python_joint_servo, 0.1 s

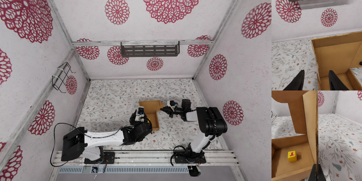R joints -1 102 32 36 -74 -32, 321 -151 103, 26 95 -16, 97 -26 1, 2. L joints -73 81 46 2 -66 -25, 239 28 214, 97 -8 -21, -10 -99 -11, 45. Camera -126 41 891, 63 1 -78, -1 -100 -2
right.servo_j([-0.026, 1.782, 0.560, 0.628, -1.289, -0.561])
right.gripper.move(0.002)
left.servo_j([-1.275, 1.413, 0.806, 0.030, -1.147, -0.433])
left.gripper.move(0.045)

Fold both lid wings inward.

right.gripper.move(0.000)
left.servo_j([-1.304, 1.468, 0.883, -0.097, -1.266, -0.629])
left.gripper.move(0.046)
